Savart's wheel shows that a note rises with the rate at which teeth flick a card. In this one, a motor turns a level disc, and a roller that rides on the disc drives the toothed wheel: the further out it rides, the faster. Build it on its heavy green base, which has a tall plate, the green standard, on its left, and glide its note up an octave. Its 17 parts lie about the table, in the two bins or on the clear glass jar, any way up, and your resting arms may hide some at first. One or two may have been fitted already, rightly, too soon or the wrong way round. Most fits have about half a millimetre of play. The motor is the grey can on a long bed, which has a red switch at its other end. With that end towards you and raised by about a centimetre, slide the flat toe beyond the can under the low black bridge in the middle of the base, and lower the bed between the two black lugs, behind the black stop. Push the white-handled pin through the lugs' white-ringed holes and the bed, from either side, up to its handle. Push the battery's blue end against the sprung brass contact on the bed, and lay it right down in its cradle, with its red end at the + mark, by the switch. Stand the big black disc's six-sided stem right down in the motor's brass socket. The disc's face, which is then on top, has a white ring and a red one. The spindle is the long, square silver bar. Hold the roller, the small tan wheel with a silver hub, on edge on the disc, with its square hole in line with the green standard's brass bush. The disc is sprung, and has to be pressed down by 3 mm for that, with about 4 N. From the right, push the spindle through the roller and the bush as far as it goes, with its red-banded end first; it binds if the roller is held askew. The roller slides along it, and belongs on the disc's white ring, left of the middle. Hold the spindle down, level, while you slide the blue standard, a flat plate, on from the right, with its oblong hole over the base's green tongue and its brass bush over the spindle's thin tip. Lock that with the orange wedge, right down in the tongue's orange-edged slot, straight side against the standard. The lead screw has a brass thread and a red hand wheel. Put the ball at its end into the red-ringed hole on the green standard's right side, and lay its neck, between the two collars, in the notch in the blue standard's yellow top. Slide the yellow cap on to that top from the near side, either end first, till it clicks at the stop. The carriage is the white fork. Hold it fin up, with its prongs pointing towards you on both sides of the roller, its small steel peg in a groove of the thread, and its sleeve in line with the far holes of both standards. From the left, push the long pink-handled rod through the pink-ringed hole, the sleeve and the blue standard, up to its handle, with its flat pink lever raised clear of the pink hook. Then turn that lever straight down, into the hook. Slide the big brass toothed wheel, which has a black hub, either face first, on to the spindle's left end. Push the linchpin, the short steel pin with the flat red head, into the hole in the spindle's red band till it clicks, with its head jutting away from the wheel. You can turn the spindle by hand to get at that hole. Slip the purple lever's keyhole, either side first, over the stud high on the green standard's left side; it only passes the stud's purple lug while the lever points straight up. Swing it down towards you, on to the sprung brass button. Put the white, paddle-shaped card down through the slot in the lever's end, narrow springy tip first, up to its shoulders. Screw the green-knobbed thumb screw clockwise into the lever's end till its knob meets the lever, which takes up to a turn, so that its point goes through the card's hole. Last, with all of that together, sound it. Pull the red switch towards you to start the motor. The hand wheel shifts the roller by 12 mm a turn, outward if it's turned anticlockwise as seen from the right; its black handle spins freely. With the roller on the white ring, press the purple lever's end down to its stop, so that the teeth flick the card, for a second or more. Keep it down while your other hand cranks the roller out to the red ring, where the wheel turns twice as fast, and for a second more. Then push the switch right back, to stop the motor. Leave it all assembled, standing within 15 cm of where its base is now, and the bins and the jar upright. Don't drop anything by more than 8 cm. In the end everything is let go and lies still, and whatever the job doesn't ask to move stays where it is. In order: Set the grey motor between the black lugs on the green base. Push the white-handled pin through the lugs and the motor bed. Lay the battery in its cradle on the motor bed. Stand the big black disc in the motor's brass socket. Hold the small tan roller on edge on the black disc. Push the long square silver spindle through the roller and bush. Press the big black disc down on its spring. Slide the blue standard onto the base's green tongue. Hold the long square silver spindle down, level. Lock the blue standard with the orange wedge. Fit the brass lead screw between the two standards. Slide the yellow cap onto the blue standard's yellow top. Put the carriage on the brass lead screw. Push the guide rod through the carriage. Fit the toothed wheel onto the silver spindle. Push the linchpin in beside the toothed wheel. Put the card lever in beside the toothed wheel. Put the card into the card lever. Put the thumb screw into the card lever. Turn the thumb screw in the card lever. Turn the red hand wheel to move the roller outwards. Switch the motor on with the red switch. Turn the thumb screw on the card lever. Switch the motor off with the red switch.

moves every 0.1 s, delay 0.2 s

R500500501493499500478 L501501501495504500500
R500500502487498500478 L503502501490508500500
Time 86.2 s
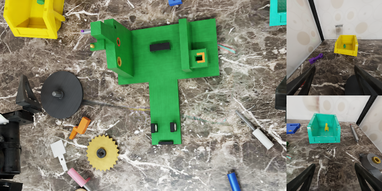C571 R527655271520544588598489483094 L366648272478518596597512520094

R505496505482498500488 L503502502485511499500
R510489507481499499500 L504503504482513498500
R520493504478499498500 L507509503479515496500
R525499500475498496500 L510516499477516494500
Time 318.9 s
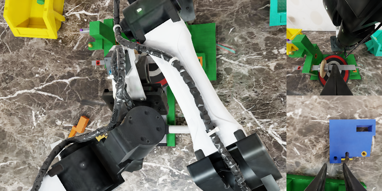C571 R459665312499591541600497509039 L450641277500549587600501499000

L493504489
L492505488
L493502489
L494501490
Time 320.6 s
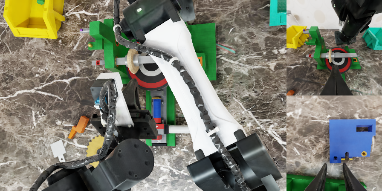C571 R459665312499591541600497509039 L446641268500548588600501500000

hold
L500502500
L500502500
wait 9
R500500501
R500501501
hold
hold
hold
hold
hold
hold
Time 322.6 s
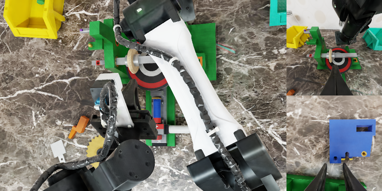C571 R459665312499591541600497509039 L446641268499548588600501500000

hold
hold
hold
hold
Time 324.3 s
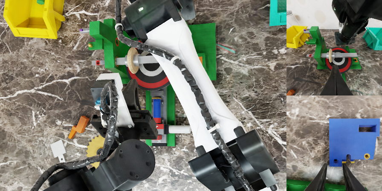C571 R459667313499591541600497509039 L446641268499548588600501500000

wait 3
R501498501
R500496501
R500495502
R500495502
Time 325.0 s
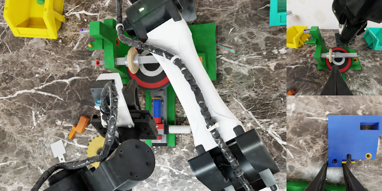C571 R459669313500592540599496510039 L446641268499548588600501500000

R500495502
R499495502
R499495501
R499495501
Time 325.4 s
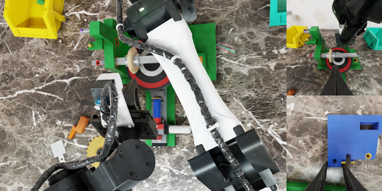C571 R459669313500592540599496509039 L446641268499548588600501500000

R499495501
R499495501
R499495500
R499495500
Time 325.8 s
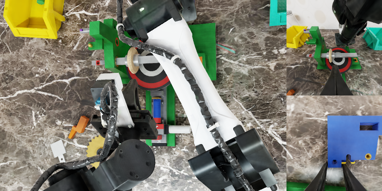C571 R459669313500591541599496509039 L446641268499548588600501500000

R500496500
R499496500
R499496500
R499496501
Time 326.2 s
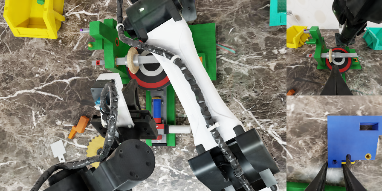C571 R459669313500591541599496509039 L446641268499548588600501500000

R499497501
R499497501
hold
R501504498
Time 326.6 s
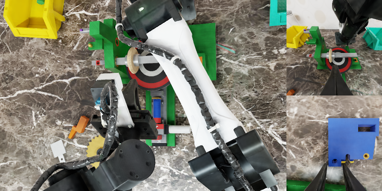C571 R459667314499591542600497509039 L446641268499548588600501500000

R501504498
R501504499
R501504499
R500503499
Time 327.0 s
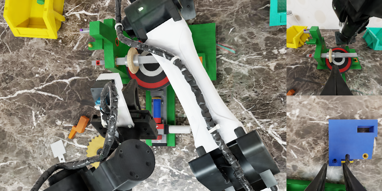C571 R459667314499591542600497509039 L446641268499548588600501500000

R500505500501500500500
R500506501502500500500
R500504501
R498498505504500501500
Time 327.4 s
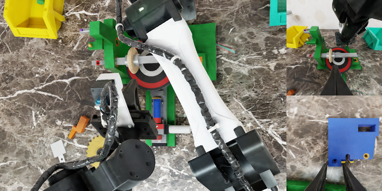C571 R460669313500591541599496509039 L446641268499548588600501500000

R497498504
R497498503
R498498502
R498498501
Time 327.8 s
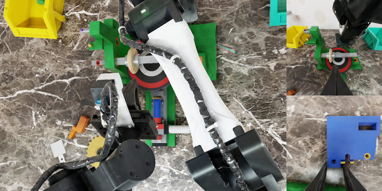C571 R460669313500591542600496509039 L446641268499548588600501500000

R498498501
R499498501
hold
hold
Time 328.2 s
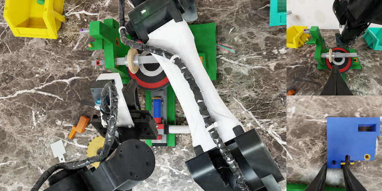C571 R460669314500590543600496509039 L446641268499548588600501500000

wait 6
R499499500500500500461
R499499500500500500461
R499499500500500500473
R500499501500500500473
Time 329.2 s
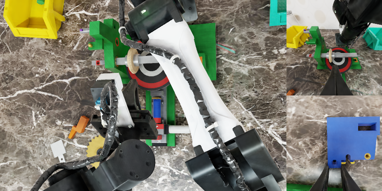C571 R460669314500590543600496509028 L446641268499548588600501500000

R500499500500500500473
hold
R499499502
R499500502
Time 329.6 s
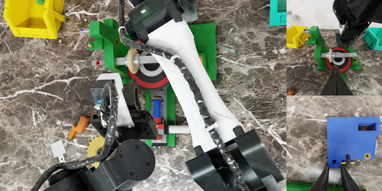C571 R460669313500590543600496509028 L446641268499548588600501500000

R499500502
R499502501
R499502501
R499502501
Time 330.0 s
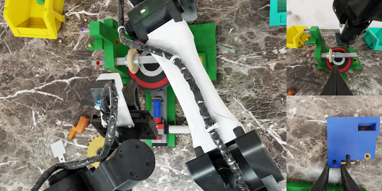C571 R460668314500590543600496509028 L446641268499548588600501500000

R499502501
R500502501
R500502501
R500502501
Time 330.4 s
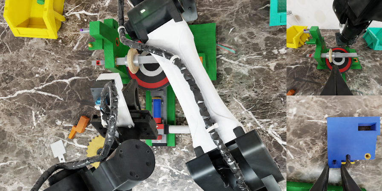C571 R460668314500590543600496509028 L446641268499548588600501500000

R500502500
R500503500
R502498499501500500490
R503492498
R505487496502500500490
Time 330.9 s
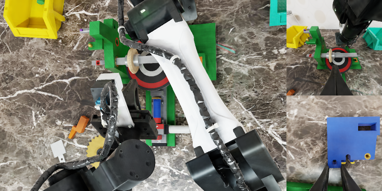C571 R459668314499590544600496509028 L446641268499548588600501500000

R506479495503500501490
R507474494504500501490
R507471495504500501490
R506469497505500501490
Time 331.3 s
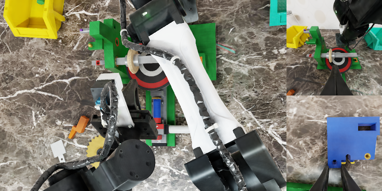C571 R460668313499589545600496509028 L446641268499548588600501500000

R506467499506500501490
R505471500506500501490
R505475502505501501490
R504479503505501500490
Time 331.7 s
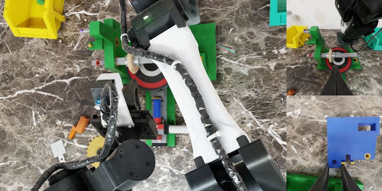C571 R461664311498589546599497510028 L446641268499548588600501500000

R504483502503501500490
R505483502503501500490
R504484501
R504484501
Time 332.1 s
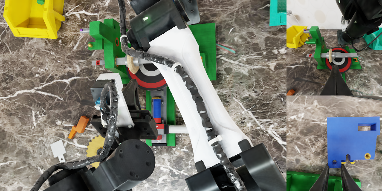C571 R461662311498588547599497510028 L446641268499548588600501500000

R504487501
R503492501
R502501501
R501506500
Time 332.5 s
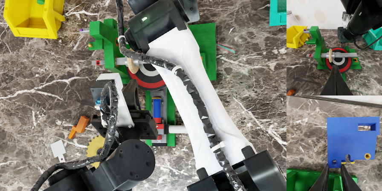C571 R462657312498586550600497509028 L446641268499548588600501500000

R500507499
R500507499
R500507499
R500507499
R500507499
R500507499
R499506499
R499505500
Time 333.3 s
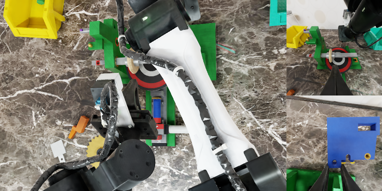C571 R462657312498586550600497509028 L446641268499548588600501500000

R499505500
R499504500
R499504500
R499504500
R499504500
R499503500
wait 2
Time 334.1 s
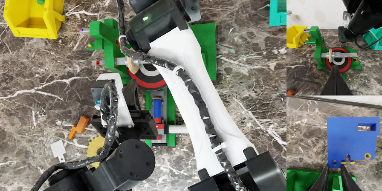C571 R462658311499587549600496509028 L446641268499548588600501500000

R499497501
R499497500
R508482490498501502490
R516468479495503503490
R526456468492506506490
R534441461491509508490
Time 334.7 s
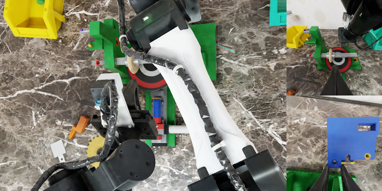C571 R463659311499588548600496509028 L446641268499548588600501500000

R537433460492513512490
R538435459493515514490
R535449457491517515490
R532462457489518515490
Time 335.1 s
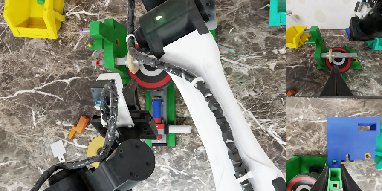C571 R474643301497591541600504498028 L446641268499548588600501500000

R528472461489519515490
R525477464489519516490
R522480467489519516490
R519480469490519517490
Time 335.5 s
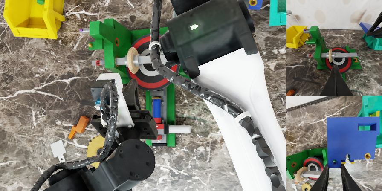C571 R483634294493593536597515482028 L446641268499548588600501500000

R517482471491519517490
R515484471491519517490
R512486473490519517490
R510487475490519518490
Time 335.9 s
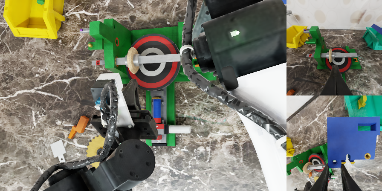C571 R490631288486594530589525462028 L446641268499548588600501500000

R509490476490518518490
R508492476489518518490
R506492477489518518490
R505492478489518518490
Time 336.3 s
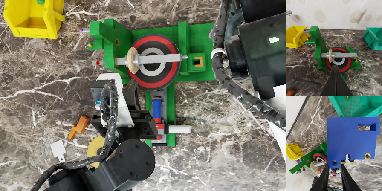C571 R496630284478594526574533441028 L446641268499548588600501500000

R503493477488517518490
R502493478488517519490
R501493479488516519490
R500494479487516519490
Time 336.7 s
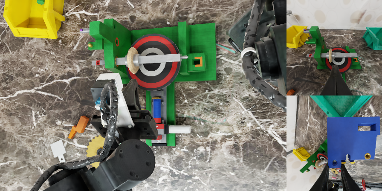C571 R500631281469593521557536426028 L446641268499548588600501500000

R499494480487515519490
R497494480487515520490
R496494480486515520490
R496493480486515521490
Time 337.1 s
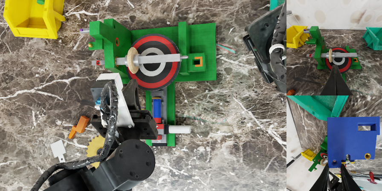C571 R502633279460590518541534416028 L446641268499548588600501500000

R495492481486514521490
R494493481486513522490
R493492482486513522490
R492492482486512523490
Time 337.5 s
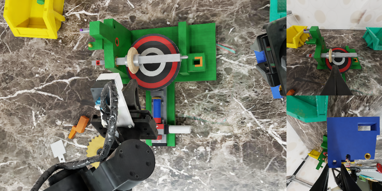C571 R504636276448584514520528406028 L446641268499548588600501500000

R491492483485512524490
R491492483485511524490
R491492484485511525490
R491493485485510526490
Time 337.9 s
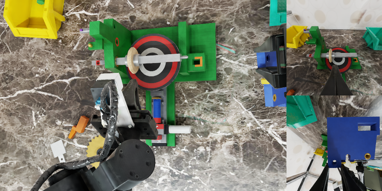C571 R505637275438577513506521402028 L446641268499548588600501500000

R491494486485509527490
R491495487485509528490
R492497488486508530490
R492499489486507531490
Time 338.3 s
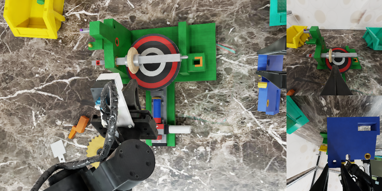C571 R505638274425564515491512401028 L446641268499548588600501500000

R494503488488504526490
R494505488491502519490
R494504486493501514490
R493500486494500512490
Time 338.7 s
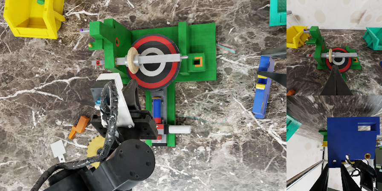C571 R506642273416552516483503401028 L446641268499548588600501500000

R493500488494500511490
R493500489494500511490
R493504488494500510490
R493506487493500510490
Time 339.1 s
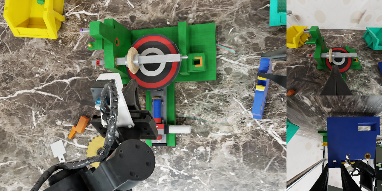C571 R506643273415550517483504402028 L446641268499548588600501500000

R493506487493500510490
R493502488493500510490
R494502488493500509490
R494502488493500508490
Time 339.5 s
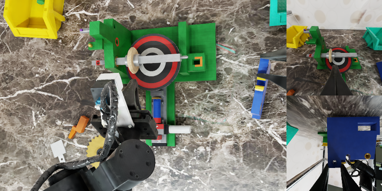C571 R506645273414549517483504402028 L446641268499548588600501500000

R495502487493500508490
R495502487492500508490
R495502487492500508490
R495501488493500506490
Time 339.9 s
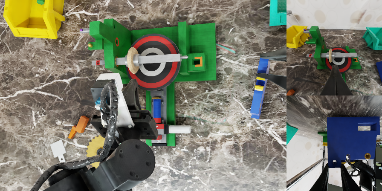C571 R506645273414548517483504402028 L446641268499548588600501500000

R496500491494500505490
R497498494496500503490
R498497497
R498496499
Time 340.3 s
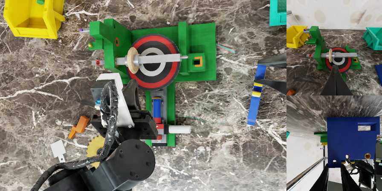C571 R505646270412544515483498402028 L446641268499548588600501500000

R499496499
R499497500
R499498500
R500498501
